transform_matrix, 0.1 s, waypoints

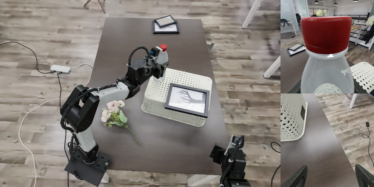R 266 -269 91, 81 0 -59, 1 -100 0, 80. L 502 137 287, 94 -34 -6, -34 -94 0, 63. Camera -108 -9 929, 50 22 -84, 39 -92 -1
right matrix: 0.586 0.008 0.810 0.266 0.008 -1.000 0.005 -0.269 0.810 0.004 -0.586 0.091; gripper: 0.080
left matrix: 0.052 -0.343 0.938 0.502 -0.021 -0.939 -0.343 0.137 0.998 -0.002 -0.056 0.287; gripper: 0.063

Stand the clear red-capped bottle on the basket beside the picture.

right matrix: 0.581 0.013 0.814 0.266 0.013 -1.000 0.006 -0.270 0.814 0.008 -0.581 0.091
left matrix: 0.063 -0.343 0.937 0.496 -0.025 -0.939 -0.342 0.133 0.998 -0.002 -0.067 0.276; gripper: 0.090
